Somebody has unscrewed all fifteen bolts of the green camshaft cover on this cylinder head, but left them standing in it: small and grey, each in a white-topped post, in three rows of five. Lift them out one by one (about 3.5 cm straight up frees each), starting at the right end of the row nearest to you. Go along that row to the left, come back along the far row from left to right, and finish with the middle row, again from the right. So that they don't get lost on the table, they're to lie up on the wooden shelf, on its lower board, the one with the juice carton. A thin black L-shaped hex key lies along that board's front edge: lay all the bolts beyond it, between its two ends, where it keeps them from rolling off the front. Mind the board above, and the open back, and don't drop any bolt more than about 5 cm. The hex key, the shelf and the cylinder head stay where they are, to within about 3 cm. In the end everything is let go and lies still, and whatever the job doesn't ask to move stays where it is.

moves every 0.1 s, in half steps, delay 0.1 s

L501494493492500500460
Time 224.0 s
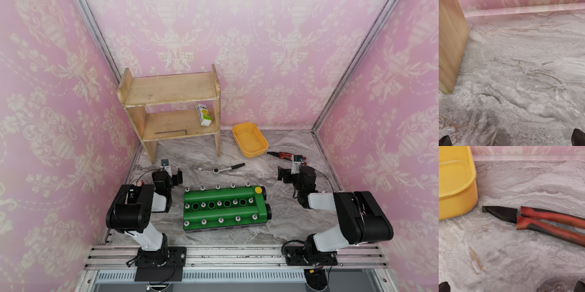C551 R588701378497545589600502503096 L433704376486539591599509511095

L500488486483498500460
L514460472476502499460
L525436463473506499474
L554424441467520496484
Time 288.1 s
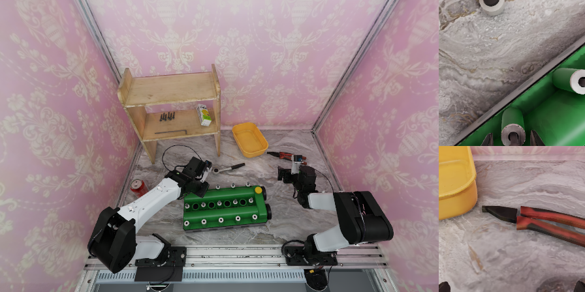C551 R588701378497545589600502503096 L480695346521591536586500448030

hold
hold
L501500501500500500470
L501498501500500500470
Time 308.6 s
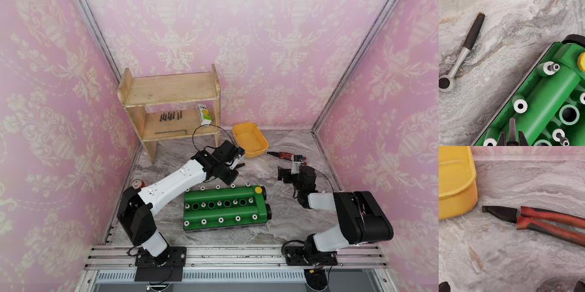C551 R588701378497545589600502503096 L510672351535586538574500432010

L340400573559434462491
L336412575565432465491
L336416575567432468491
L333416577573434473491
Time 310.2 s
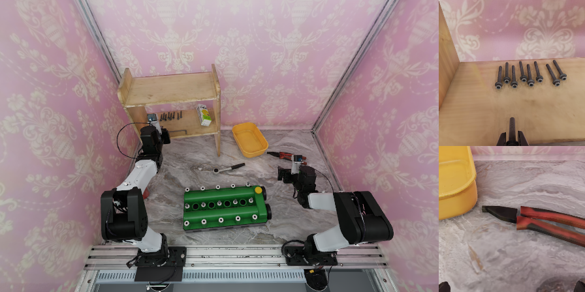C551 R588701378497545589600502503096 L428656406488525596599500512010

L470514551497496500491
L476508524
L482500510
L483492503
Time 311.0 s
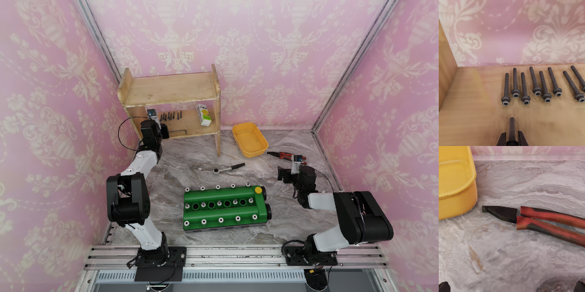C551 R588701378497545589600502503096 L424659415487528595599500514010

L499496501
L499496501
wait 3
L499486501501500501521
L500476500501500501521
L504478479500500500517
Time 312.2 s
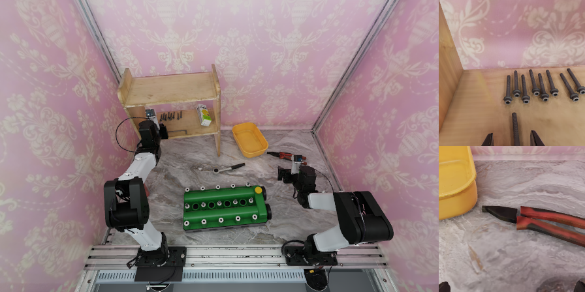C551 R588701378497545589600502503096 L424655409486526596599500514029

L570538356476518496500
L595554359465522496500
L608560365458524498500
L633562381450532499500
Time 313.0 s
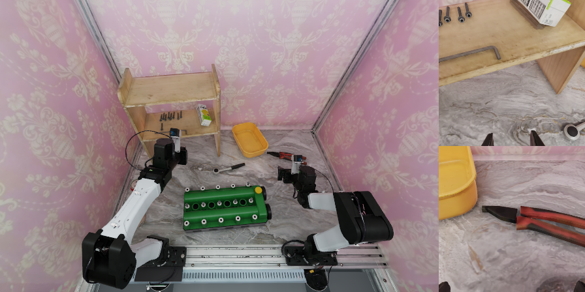C551 R588701378497545589600502503096 L461659375516550585598501481029

L656558406441550518500
L650568409441550526500
L644570409442550531500
L642570412448548533500
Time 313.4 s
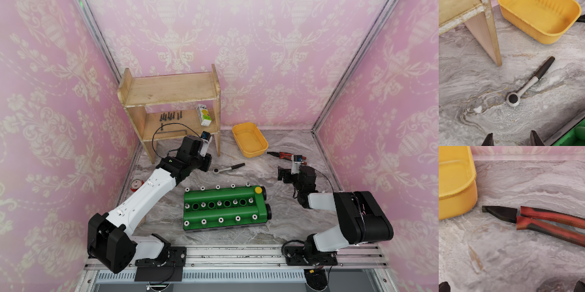C551 R588701378497545589600502503096 L490663365534569564588501452029

L639570414452546535500
L632576422459542533500
L628578429465538533500
L609590442474532527500
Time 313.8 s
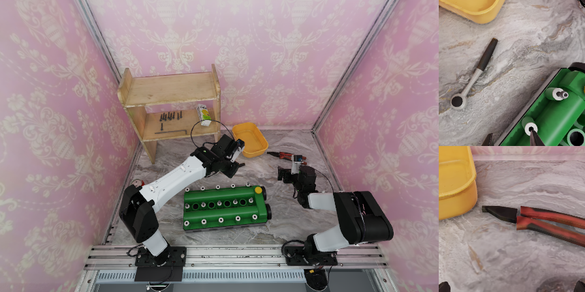C551 R588701378497545589600502503096 L517671357538584540572501431029

L597594455481528523500
L559596468489518514500
L534586483496510507500
L510570484496504504500
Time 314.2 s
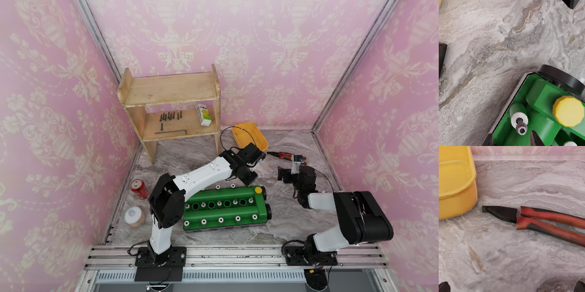C551 R588701378497545589600502503096 L534685353535589528562500422029

L495566482494504506500
L494554480493504507500
L490544479494502509500
L491532480494502509500
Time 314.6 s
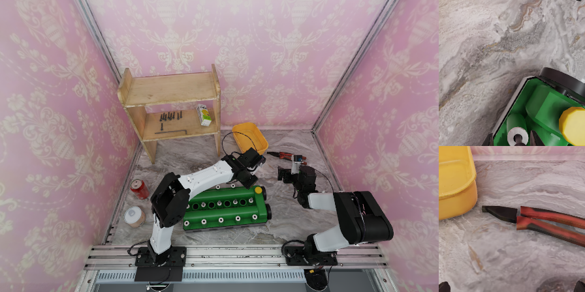C551 R588701378497545589600502503096 L535691353536589528561500421029

L490526479494502509500
L487528479493502510500
L487528476493502510500
L487526479493502510500
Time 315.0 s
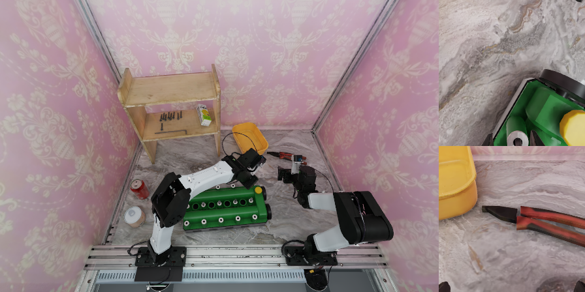C551 R588701378497545589600502503096 L535692353536589528561500421029

L488520483494502509500
L493512490497500506500
L493506496
L494504497
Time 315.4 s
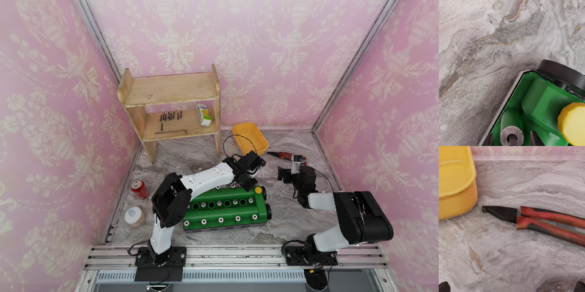C551 R588701378497545589600502503096 L535694351534590526560500420029

hold
hold
hold
hold
L500498500500500500471
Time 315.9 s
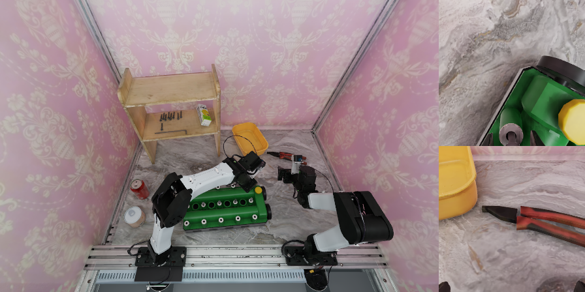C551 R588701378497545589600502503096 L534695351533591525560500420029

L501498501500500500471
L493470496499500501489
L486442492496498504491
L482412496497496503491
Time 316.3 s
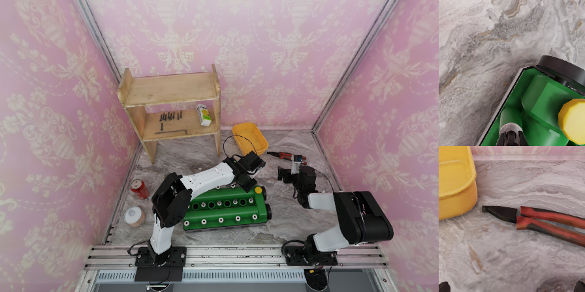C551 R588701378497545589600502503096 L534693351533591525560500420010

L476390499500492500491
L463386512507484493491
L449382526515476484491
L419368541528464471491
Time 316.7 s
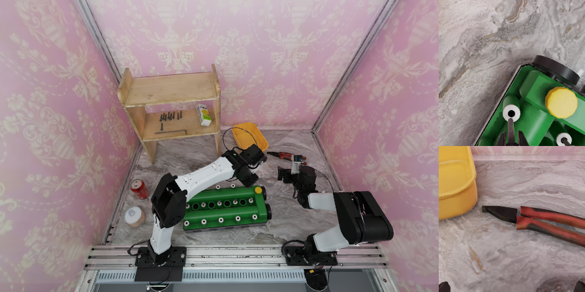C551 R588701378497545589600502503096 L533683350532592525562500421010

L391356558539454460491
L355366566547442454491
L347374572554436453491
L341388575562434454491
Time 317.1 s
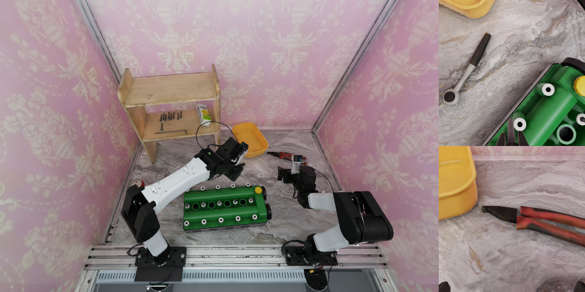C551 R588701378497545589600502503096 L513669355535582545577502436010

L337394576567432457491
L333396575573432462491
L330392575576434468491
L333392575579438473491
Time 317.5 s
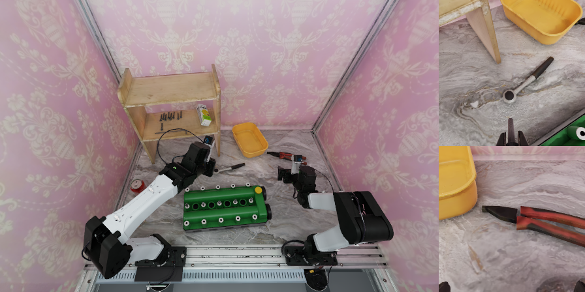C551 R588701378497545589600502503096 L485661363526562574594503465010

L334394573577444478491
L343404576573454485491
L351408579571462490491
L368408587561472495491
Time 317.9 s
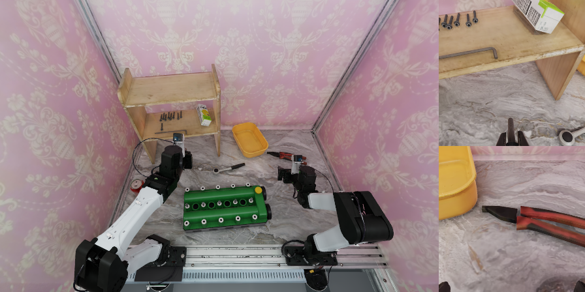C551 R588701378497545589600502503096 L458656373502538592600501497010

L385412595551482499491
L413428610538492501491
L433432621531498500491
L455436632528500500491
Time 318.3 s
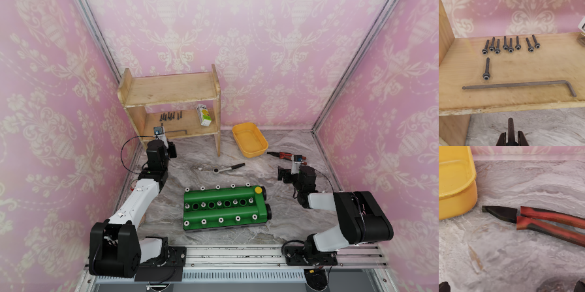C551 R588701378497545589600502503096 L437657388488528595599501513010

L467446635523502500491
L475462623516502501491
L473474611508502500491
L474476581507500501491
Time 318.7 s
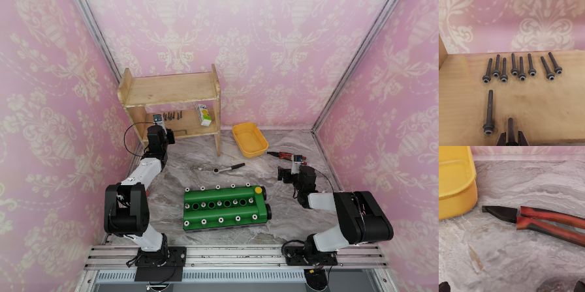C551 R588701378497545589600502503096 L432660409487528595599500514010

L474482558504498501491
L481484531
L485482516
L487482507
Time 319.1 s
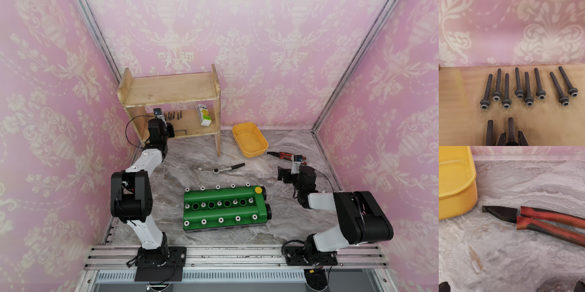C551 R588701378497545589600502503096 L430660418486528595599500514010

L487482504
L486482506
L486482506
L489482506
L496484504
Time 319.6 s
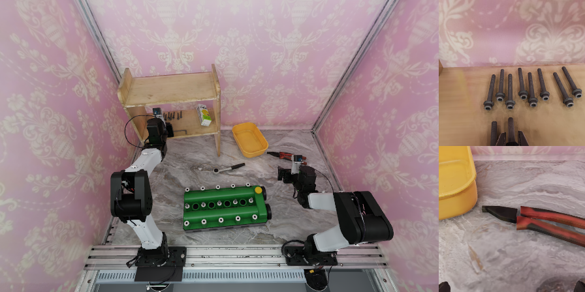C551 R588701378497545589600502503096 L429660418486529595599500515010

L501484504
L503486503
L503486503
L501490501
